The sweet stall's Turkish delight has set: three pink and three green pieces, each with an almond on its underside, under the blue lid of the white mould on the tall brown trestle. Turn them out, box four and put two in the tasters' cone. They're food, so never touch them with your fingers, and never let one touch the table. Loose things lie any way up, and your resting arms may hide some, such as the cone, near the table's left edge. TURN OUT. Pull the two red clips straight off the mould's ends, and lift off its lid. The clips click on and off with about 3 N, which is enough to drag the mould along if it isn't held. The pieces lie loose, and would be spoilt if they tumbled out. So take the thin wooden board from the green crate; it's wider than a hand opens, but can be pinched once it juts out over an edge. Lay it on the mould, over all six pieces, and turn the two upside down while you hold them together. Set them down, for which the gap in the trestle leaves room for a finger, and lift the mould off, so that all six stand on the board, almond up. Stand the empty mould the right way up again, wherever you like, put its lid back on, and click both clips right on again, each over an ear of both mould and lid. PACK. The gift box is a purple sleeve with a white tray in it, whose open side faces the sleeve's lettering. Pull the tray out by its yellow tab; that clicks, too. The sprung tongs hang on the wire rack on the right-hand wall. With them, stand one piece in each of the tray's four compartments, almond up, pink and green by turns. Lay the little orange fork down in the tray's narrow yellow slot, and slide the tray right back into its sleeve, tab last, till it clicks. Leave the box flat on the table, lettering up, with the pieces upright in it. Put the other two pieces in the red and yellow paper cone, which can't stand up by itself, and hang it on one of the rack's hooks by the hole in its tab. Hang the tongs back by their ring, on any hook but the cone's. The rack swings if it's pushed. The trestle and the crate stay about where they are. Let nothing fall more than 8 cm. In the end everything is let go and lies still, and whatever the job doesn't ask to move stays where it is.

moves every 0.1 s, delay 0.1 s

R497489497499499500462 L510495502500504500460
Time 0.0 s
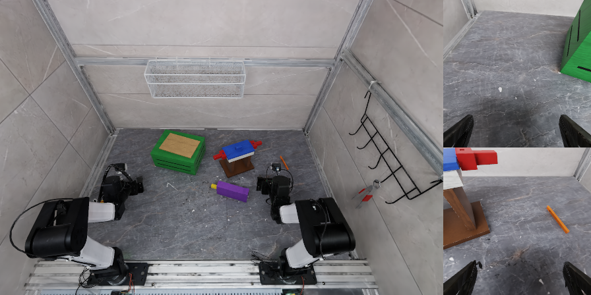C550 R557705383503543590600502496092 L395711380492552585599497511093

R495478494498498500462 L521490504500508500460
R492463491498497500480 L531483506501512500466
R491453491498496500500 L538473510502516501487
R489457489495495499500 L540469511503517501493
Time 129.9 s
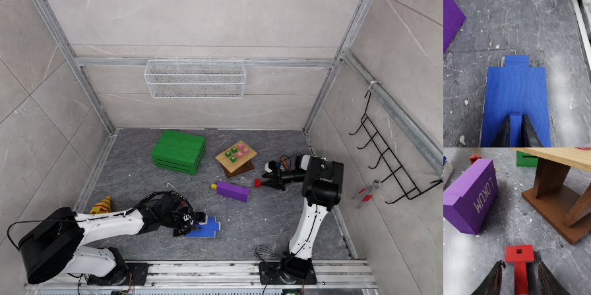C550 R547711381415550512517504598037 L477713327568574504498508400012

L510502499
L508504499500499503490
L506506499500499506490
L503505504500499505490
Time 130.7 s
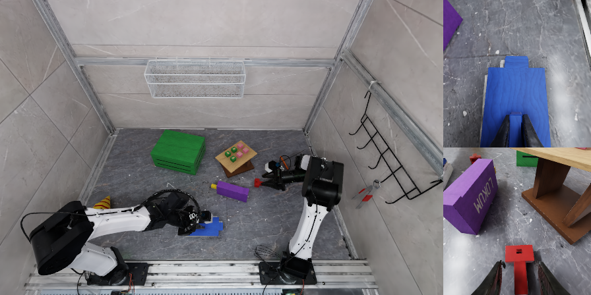C550 R547711381415550512517504598037 L481714328566575503497506400012

L496503507498499503490
L496504507497499503490
L496504505496499504490
L496505504495499504490
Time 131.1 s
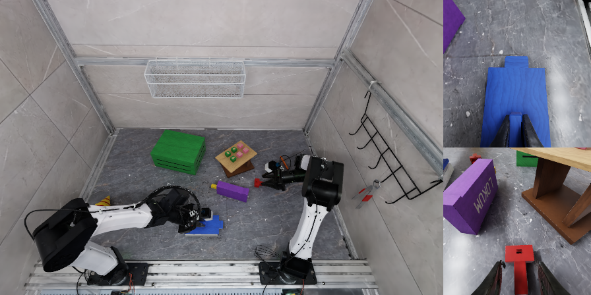C550 R547711381415550512517504598037 L481714330566575501497503400012

L496505503495499503490
L496504502497499503519
L496503502499499503519
L496503502500499504516
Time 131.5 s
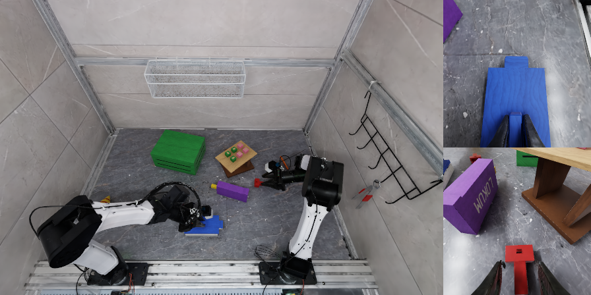C550 R547711381415551512517504599037 L481715330566575497497498400022

L496503503500499504500
L495503502500499504500
L495503502500499503500
L495503500500499503500
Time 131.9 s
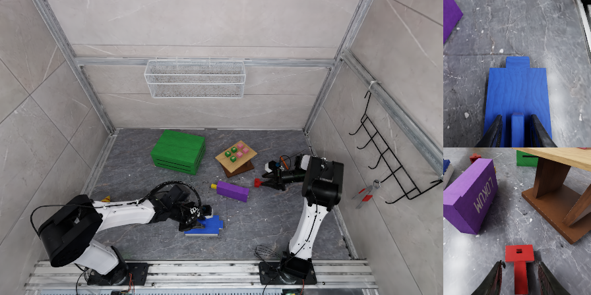C550 R547711381415551512517504599037 L481715330566575497497498400029

L496503500
L496494498
L497484497
L498476496
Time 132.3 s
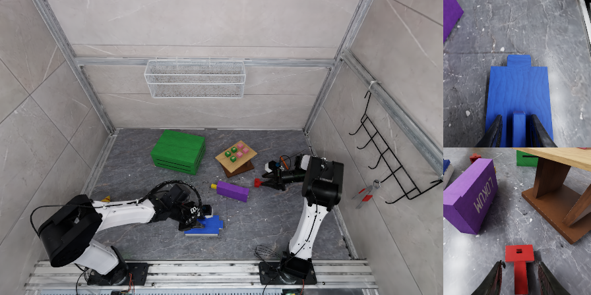C550 R547711381415551512517504599037 L480715331564577497498498400030

L501467495
L505471497501501497500
L505480497500501497500
L504490496499502497500
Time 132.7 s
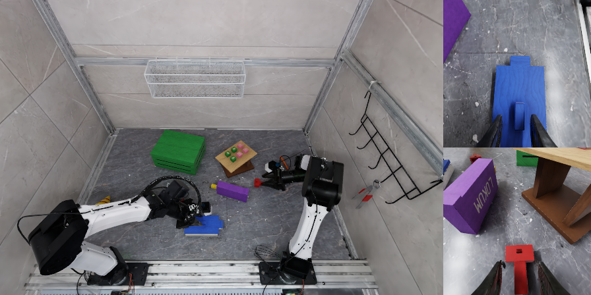C550 R547711381415551512517504599037 L479709331562579499499499400030

L505492496500502497500
L507491497501502496500
L508490498501502495500
L507490499501501495500
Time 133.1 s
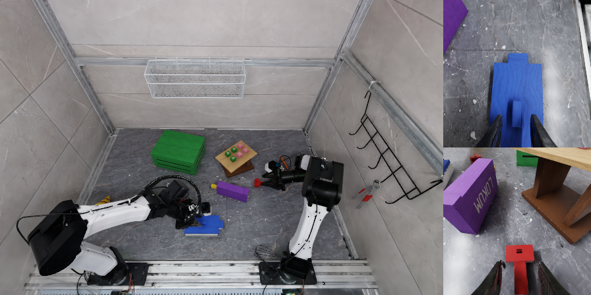C550 R547711381415551512517504599037 L478709330560580497499497400030

L507490499501501495500
L507491499501501495500
L505494499500501497500
L503497500
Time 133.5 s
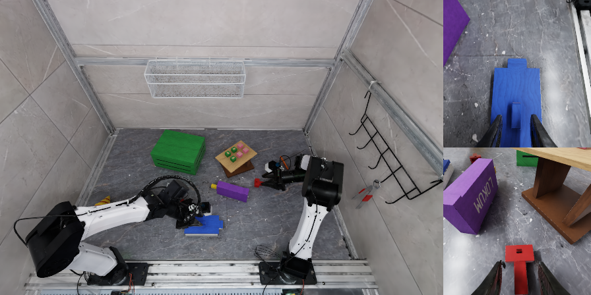C550 R547711381415551512517504599037 L479707330563578498498499400030

hold
hold
hold
hold
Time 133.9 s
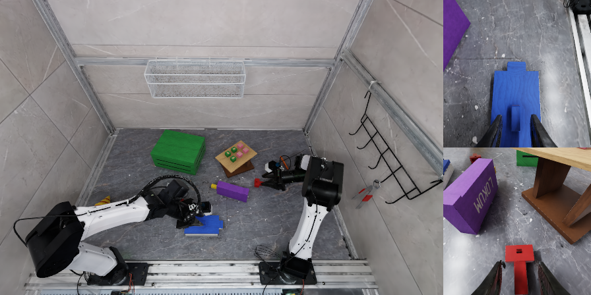C550 R547711381415551512517504599037 L480706330564577497498499400030

hold
L492497508500498498506
L483493515501497495506
L474488522501496492500
L468486524502496491500
L467489518501498492500
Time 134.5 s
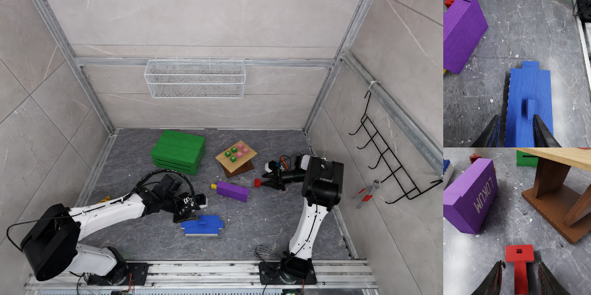C550 R547711381415551512517504599037 L476702337569573503504500400035

L466499514499500492500
L465507512498500492500
L469512508498501492500
L472521507498501492500
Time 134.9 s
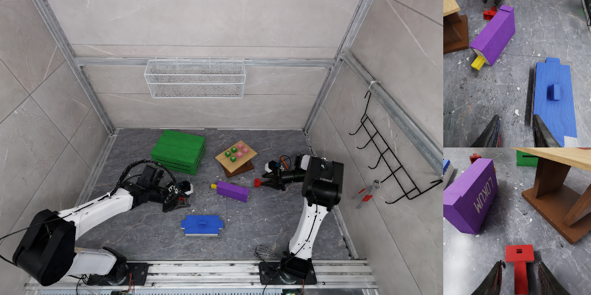C550 R547711381415551512517504599037 L465698347575565510512502401035

L475528508498502492500
L476530510498501492500
L485522504500502494500
L489517502501503494500
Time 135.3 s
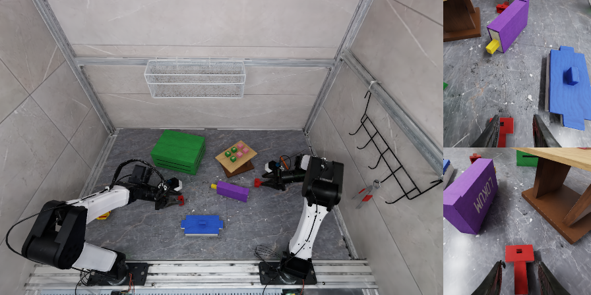C550 R547711381415551512517504599037 L456704353579560512516499401035

L490516501501503494500
L489519501499502494500
L489519500499501495500
L492515497499501496500
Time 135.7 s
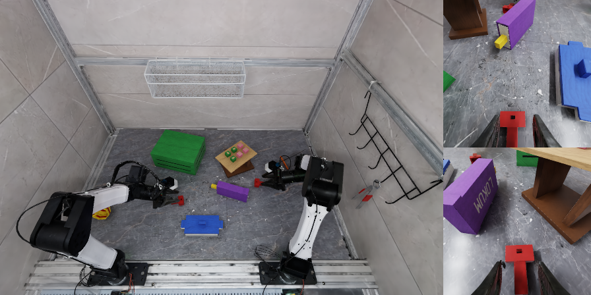C550 R547711381415551512517504599037 L452708357582555514516501401035

L493514495498501496500
L494514494498501497500
L494515493497501497500
L494516493497501497500
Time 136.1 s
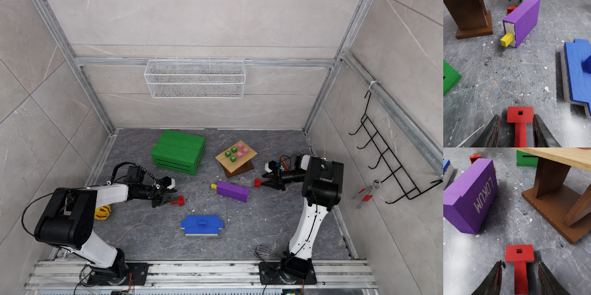C550 R547711381415551512517504599037 L451709359584553515517502401035

L494515493496501497500
L495514491496501498500
L497511490496502498500
L499509489496502499500
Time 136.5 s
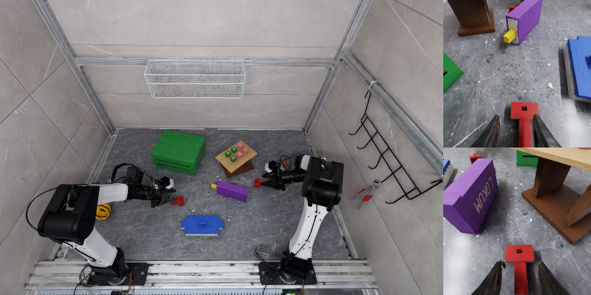C550 R547711381415551512517504599037 L449711360584551516517502401035

L499509489496501499500
L499509489496501499500
L499509489496501499500
L499508490496501499500
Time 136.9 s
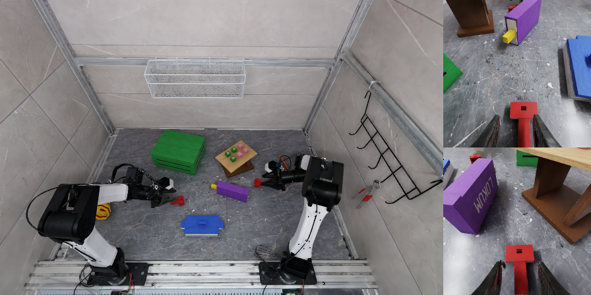C550 R547711381415551512517504599037 L449711359585551515516502401035

L499506493497501499500
L499504495
L500502496
L500501497
